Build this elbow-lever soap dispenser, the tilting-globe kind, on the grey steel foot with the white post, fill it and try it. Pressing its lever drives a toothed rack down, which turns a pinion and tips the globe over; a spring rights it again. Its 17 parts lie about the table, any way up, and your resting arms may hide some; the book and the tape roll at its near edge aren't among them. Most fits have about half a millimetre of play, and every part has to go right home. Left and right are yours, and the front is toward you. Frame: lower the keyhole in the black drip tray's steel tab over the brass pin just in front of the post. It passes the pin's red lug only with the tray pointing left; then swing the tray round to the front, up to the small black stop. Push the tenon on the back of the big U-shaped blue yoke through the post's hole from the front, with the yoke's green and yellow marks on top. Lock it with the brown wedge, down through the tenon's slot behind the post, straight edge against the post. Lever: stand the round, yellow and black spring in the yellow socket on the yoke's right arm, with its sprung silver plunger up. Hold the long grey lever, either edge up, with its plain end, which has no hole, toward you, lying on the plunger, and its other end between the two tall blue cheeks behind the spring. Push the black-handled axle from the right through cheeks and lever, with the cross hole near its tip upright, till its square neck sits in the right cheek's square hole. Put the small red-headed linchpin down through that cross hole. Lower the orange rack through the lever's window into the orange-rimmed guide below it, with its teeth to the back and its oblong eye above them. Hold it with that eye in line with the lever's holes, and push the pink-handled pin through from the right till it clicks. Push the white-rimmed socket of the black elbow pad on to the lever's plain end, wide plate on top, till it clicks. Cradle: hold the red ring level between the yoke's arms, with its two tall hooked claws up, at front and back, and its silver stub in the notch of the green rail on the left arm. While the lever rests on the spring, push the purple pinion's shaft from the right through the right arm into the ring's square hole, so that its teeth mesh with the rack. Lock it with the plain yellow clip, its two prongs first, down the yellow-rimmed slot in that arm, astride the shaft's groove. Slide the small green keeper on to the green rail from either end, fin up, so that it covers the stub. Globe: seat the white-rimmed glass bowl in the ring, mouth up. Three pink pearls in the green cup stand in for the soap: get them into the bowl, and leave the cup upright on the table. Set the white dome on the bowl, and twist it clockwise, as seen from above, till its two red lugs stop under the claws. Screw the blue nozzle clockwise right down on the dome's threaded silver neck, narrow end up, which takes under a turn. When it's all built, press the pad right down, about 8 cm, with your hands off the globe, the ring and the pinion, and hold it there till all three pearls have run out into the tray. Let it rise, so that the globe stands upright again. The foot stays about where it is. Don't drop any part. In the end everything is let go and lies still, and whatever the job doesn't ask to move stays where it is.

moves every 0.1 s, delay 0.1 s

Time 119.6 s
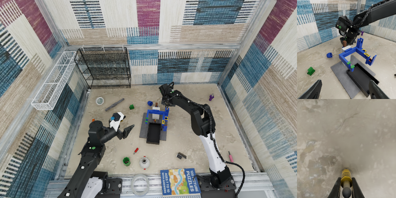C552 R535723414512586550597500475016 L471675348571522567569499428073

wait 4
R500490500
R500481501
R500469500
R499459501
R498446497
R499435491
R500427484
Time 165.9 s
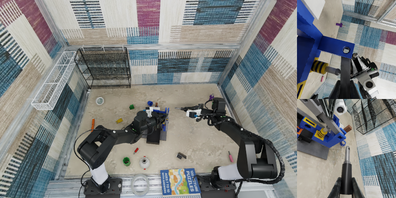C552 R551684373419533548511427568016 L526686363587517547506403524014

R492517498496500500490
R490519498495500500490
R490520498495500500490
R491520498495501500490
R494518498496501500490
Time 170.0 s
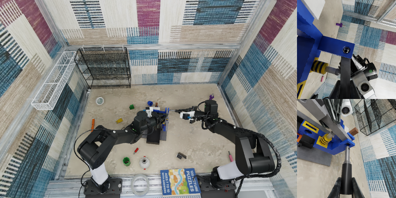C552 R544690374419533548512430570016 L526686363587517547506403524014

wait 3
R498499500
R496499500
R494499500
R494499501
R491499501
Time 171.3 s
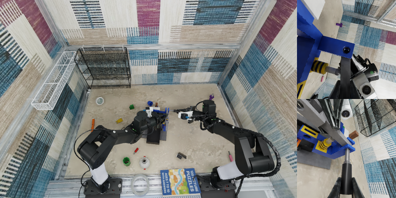C552 R541689374418533547513430570016 L526686363587517547506403524014

R486499502
R500500500500500500490
R500500500
R500500499
hold
R495500499
R490499499
R488499500
R485499500
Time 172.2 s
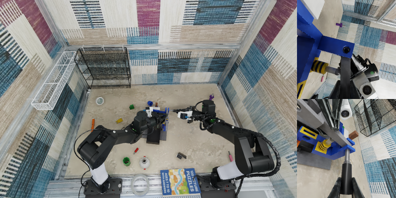C552 R541689374419533548513431571016 L526686363587517547506403524014

R483499501501499500490
R481499501
R485499500
R487498499500498501490
R486498498501497501490
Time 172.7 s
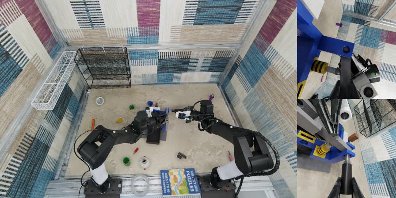C552 R538689374419533548514431571016 L526686363587517547506403524014

R487497498501497501490
R487497498501497500490
R487497498501497500490
R487497498502497500490
R487498498502497500490
R487497498502497500490
R487497498502497500490
R487497498501497500490
R487498498501497500490
R487497498502497500490
R484499500502497499490
R482499501502498498490
R482499501502498498490
R481499501502498498490
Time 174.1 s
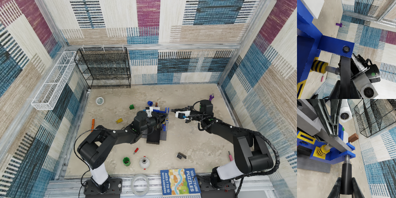C552 R536689375419533548513430570016 L526686363587517547506403524014

R500500500500500500490
R500500500
hold
R498500499
L500501499501500499490
L500502499503500498490
L500502499503500498490
L500502499502500498490
L500502499
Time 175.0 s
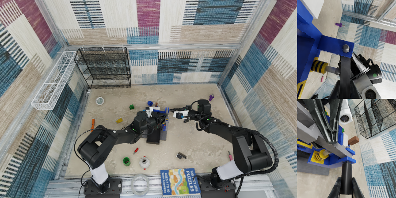C552 R535689375419533548513430570016 L526686363587516547506403523014

hold
L500502499
L500501499
L500502499
L500502499
L500501499501500500490
L500501500500500500490
L500501500500500500525
L501501500500500500525
L500501500500500500520
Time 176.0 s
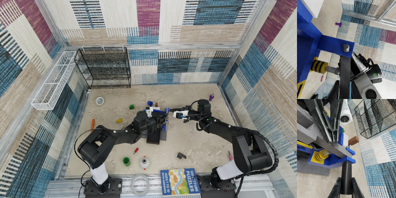C552 R535689375419533548513430570016 L526686363587516546506403523027

L498501504
L497501505
L497501505
L497501505
L498501504
L492500500
L487499497
L484499495
L484499494
L485495493
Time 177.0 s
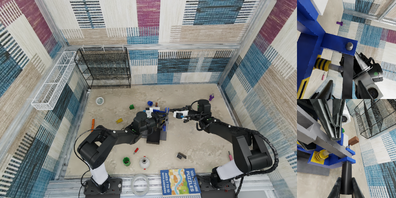C552 R535689375419533548513430570016 L525687362587517545506403524037

L487493492
L486494491
L486495490
L486496489
L487496490
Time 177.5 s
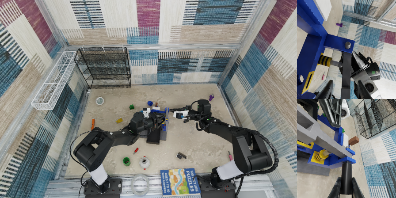C552 R535689375419533548513430570016 L522686361587516547506403524037

L490497491
L493498492
L494500492
L494500493
L495499493
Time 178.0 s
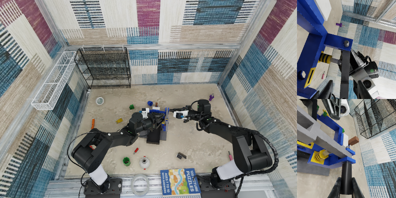C552 R535689375419533548513430570016 L520686360587516546506403524037

L496498495
L498498497
L499500498
L499502499
hold
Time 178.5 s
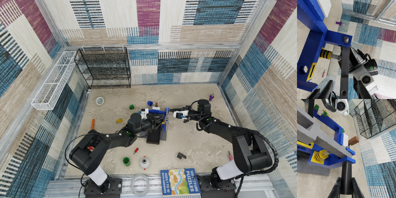C552 R535689375419533548513430570016 L519685359588516546506403523037

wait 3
R499500500
R497500499501499499490
R496500500
R494500499
R492500500
R492500500
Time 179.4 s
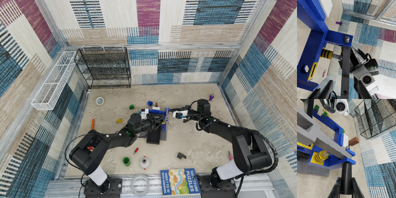C552 R534689375418533547512430570016 L519685359588516546506403523037

R493500500
R494501499
R500500500
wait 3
R499500500500500500525
R499500500500500500525
R499500500500500500521
hold
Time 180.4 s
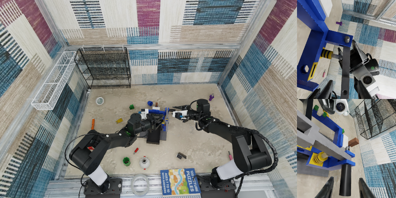C552 R534689375419533547512430570039 L519685359588516546506403523037

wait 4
R507498497
R511496494
R515495492
R513494492
R511494490
R509497489
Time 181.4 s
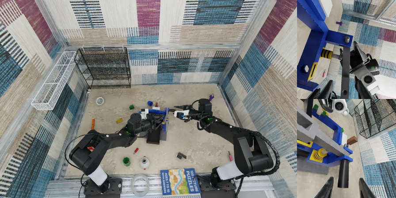C552 R536687375419533548512429569040 L519685359588516546506403523037

R511498488
R512498488
R511498487
R510499487
R507501489
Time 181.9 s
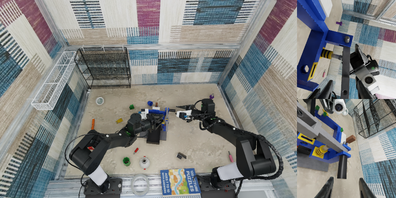C552 R539686373419533548512429569040 L519685359588516546506403523037

R506502490
R504503491
R504502492
R504502492
R504501493
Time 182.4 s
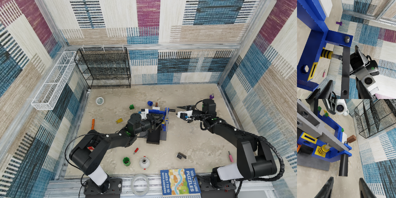C552 R540686372419533548512429570040 L519685359588516546506403523037

R503501494
R501500496
R500501498
hold
hold
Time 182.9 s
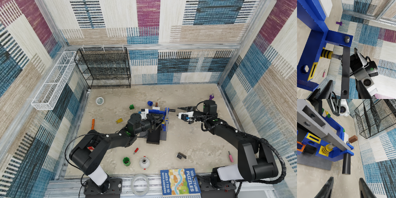C552 R541686371418533547512430570040 L519685359588516546506403523037

hold
R505490490497503503500 L490494496501502505500
R510480480493505506500 L479489493503506509500
R511478479493506506500 L478487491504507510500
R511477476490507508534 L478488484504510511505
R511484471486507510534 L481494478502513512505
R512489469483507510518 L479494476501513512500
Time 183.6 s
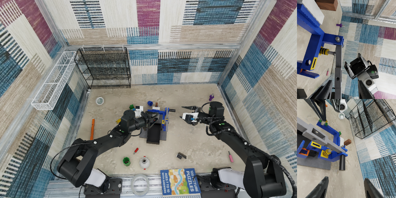C552 R544677363419529551520432570064 L510679357587521545514403518041

R513487466482508512500 L479488477502510515500
R512489464480509514500 L481484477503506519500
R509496469481508513500 L487486482503504517500
R509500474479508514500 L486492486502499520500
R510503479478509516500 L485501490501495523500
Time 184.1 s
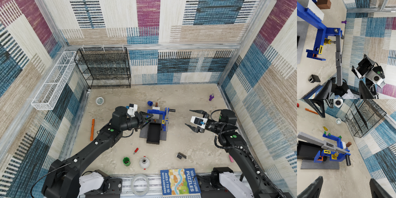C552 R550669350421525556536445576073 L501671350585532541531405511042

R512507486476511518500 L483503491501492526500
R512507492476511519500 L482498491503491527500
R512508503477510520500 L479496492504490528500
R513508511478510521500 L476497494504489529500
R513509516479510521500 L474499494505490529500
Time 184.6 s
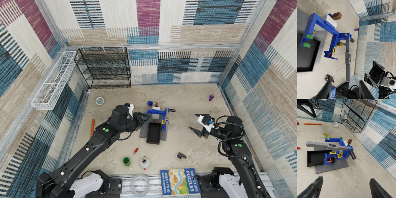C552 R555671345424523561555472579073 L495669347569552551555417511042

R514506518481510521500 L472501492505491530500
R509500514488507515500 L471503491505494531500
R504497509494504510500 L470503491504496531500
R500495505498501505500 L472505492503499531500
R500495503499501503500 L474507491502502531500
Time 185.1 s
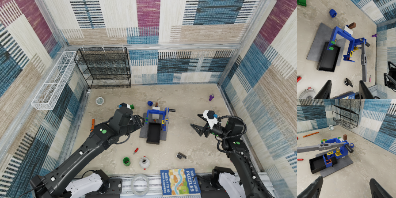C552 R560675350426521564566500576073 L486668343545567559578439511042

R500496503 L478513491500506531500
R500497503 L482517492498508531500
R500497503 L486523493496511530500
R501498503 L490525493494513529500
R501499503 L493527493493516527500
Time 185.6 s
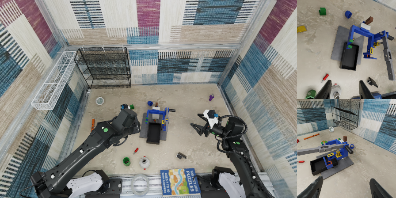C552 R560674350426520564566502575073 L479673340525579556594467504042

R500499502 L496528493491517525500
R500498501 L499531492489519522500
R500498501 L501533491488520521500
R501498501 L503535489486521518500
R500498501 L504537487484522516500
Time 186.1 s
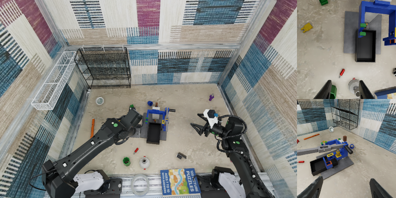C552 R560674350426520564566503575073 L478686337512590542599494485042

R500498501 L504540485482522515500
R500498501 L502543482480522514500
L500545479479522513500
L497547477478522513500
L496545476479520511500
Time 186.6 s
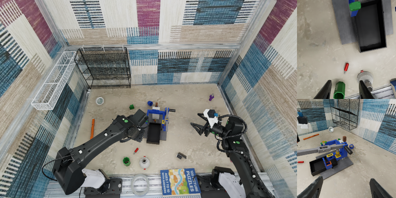C552 R560674351426520565566502575073 L480697334508597524593502463042

L495540477481518509500
L495534479483514507500
L496526483486511506500
L497523487489508505500
L496522489491505504500
